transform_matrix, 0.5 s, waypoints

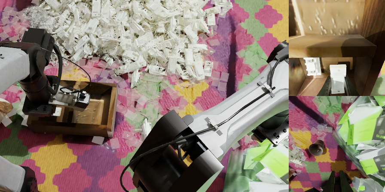R 245 -313 182, -2 1 -100, -57 -82 0, 9. L 229 171 46, 1 1 -100, -98 -20 -1, 22. Camera -86 -175 870, 45 13 -88, 28 -96 0
right matrix: 0.818 -0.575 -0.016 0.245 -0.574 -0.818 0.015 -0.313 -0.021 -0.003 -1.000 0.182; gripper: 0.009
left matrix: 0.204 -0.979 0.009 0.229 -0.979 -0.204 0.005 0.171 -0.003 -0.010 -1.000 0.046; gripper: 0.022

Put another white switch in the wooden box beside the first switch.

right matrix: 0.820 -0.571 -0.014 0.246 -0.571 -0.821 0.010 -0.313 -0.018 0.000 -1.000 0.182; gripper: 0.008
left matrix: 0.204 -0.979 -0.010 0.227 -0.979 -0.204 0.000 0.170 -0.002 0.010 -1.000 0.035; gripper: 0.033
